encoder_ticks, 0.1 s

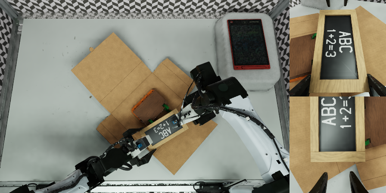R joints 21 99 81 -71 -13 -99, 277 -156 112, -8 21 -97, 87 50 3, 36. L joints -59 85 18 42 -2 4, 191 -8 65, 47 -75 -45, -86 -51 -6, 84. Camera 155 7 851, 25 -1 -97, -1 -100 1
2287,3178,2968,1239,1903,920,36,1380,3019,2252,2521,2031,2098,84

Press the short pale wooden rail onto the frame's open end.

2274,3178,2984,1228,1914,903,35,1381,3019,2253,2535,2033,2095,69
